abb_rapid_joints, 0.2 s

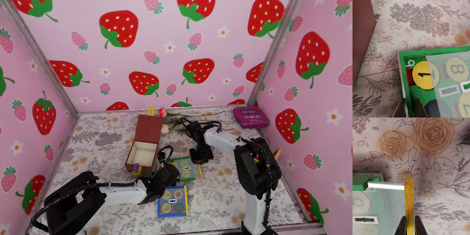R joints 23 111 79 -57 -1 19, 325 -162 41, 0 3 -100, 7 -100 -3, 11. L joints -58 106 51 4 -28 -45, 293 -7 35, 69 -22 -68, -11 -97 20, 12. Camera -75 -23 810, 68 -5 -73, -7 -100 0
T_ROB_R: MoveAbsJ [23.0,111.5,78.6,-56.9,-1.4,18.7], vmax, fine, tool0;
T_ROB_R: g_MoveTo 11.3;
T_ROB_L: MoveAbsJ [-57.7,105.7,50.7,4.1,-27.9,-45.2], vmax, fine, tool0;
T_ROB_L: g_MoveTo 12.3;

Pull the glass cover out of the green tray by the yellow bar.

T_ROB_R: MoveAbsJ [21.2,110.4,76.4,-56.8,-0.2,15.9], vmax, fine, tool0;
T_ROB_R: g_MoveTo 10.5;
T_ROB_L: MoveAbsJ [-57.6,105.3,50.7,2.4,-28.1,-44.8], vmax, fine, tool0;
T_ROB_L: g_MoveTo 11.2;
